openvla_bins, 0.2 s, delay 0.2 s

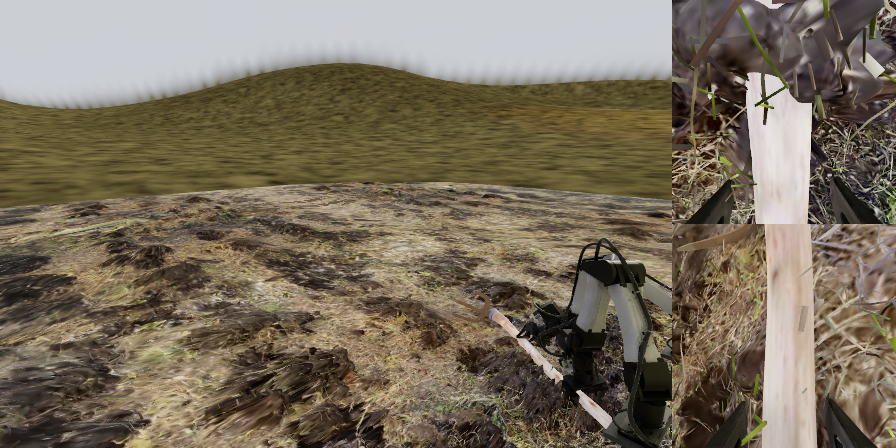R 810 497 1664, -46 50 73, 82 55 15, 52. L 807 570 1246, 27 91 31, 96 -28 -2, 66. Camera 876, 0 -98 -20

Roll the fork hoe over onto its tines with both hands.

128 128 128 128 128 128 145 128 128 128 128 128 129 153
